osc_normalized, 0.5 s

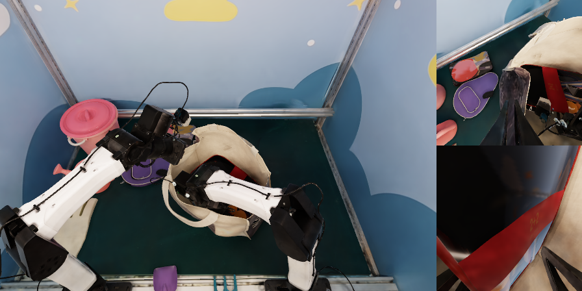R 254 -106 136, 37 -44 -82, 59 -57 57, 97. L 361 53 285, 58 -37 -72, -56 -83 -3, 11. Camera -120 -51 879, 63 -2 -77, -2 -100 1

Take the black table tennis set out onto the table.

[0.090, -0.089, 0.259, 0.038, -0.088, 0.067, -0.91, 0.003, 0.000, -0.004, -0.001, -0.001, 0.004, 0.86]
